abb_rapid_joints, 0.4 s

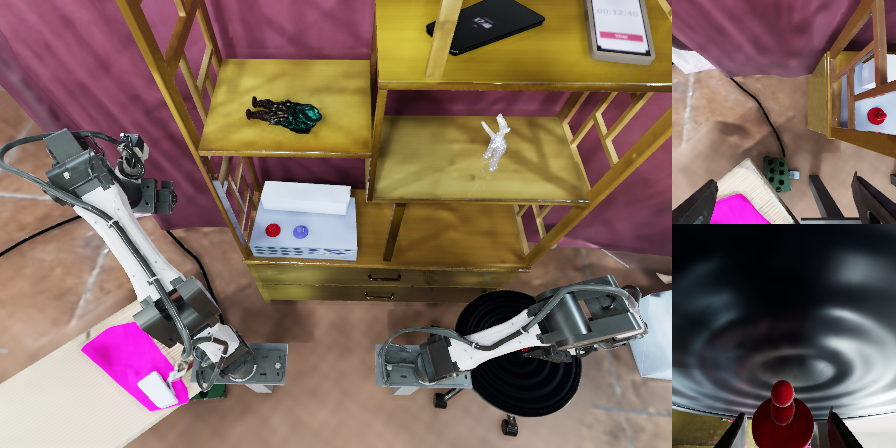R joints -79 127 78 -67 -6 15, 72 -495 -36, 3 43 -90, -100 10 1, 52. L joints 40 89 111 -89 19 37, 275 381 311, 49 -1 -87, -1 -100 0, 92. Camera -163 -16 983, 49 1 -87, 2 -100 -1
T_ROB_R: MoveAbsJ [-79.1,126.8,78.2,-66.6,-6.1,15.3], vmax, fine, tool0;
T_ROB_R: g_MoveTo 52.4;
T_ROB_L: MoveAbsJ [40.5,89.2,110.8,-88.8,19.4,37.0], vmax, fine, tool0;
T_ROB_L: g_MoveTo 91.8;

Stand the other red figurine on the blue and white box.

T_ROB_R: MoveAbsJ [-79.1,126.8,77.8,-66.2,-6.1,15.3], vmax, fine, tool0;
T_ROB_R: g_MoveTo 41.9;
